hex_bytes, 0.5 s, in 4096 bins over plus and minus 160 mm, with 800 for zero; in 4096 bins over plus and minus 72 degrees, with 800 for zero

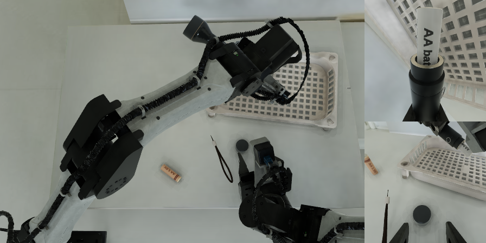R 108 812 193, -24 43 87, 96 0 26, 44. L 85 772 396, 2 80 61, -59 50 -64, 21. Camera 853, -4 95 32, 100 5 0

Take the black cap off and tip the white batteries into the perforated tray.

8247E57F681080180A88B70782E8477FE7D3828FFF
